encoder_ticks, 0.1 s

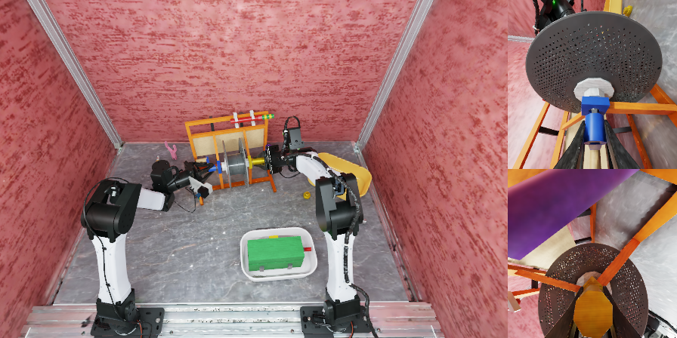R joints 12 125 98 -19 -43 91, 517 -79 136, 35 77 -54, -72 -15 -68, 25. L joints -10 123 60 58 49 87, 485 96 135, 52 -85 -6, -13 -1 -99, 24. Camera -131 -60 883, 63 -1 -77, -1 -100 0
2179,3472,3161,1828,1554,3079,25,1936,3445,2733,2706,2607,3042,24

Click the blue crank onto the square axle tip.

2193,3470,3157,1831,1536,3074,11,1915,3464,2750,2726,2613,3042,11
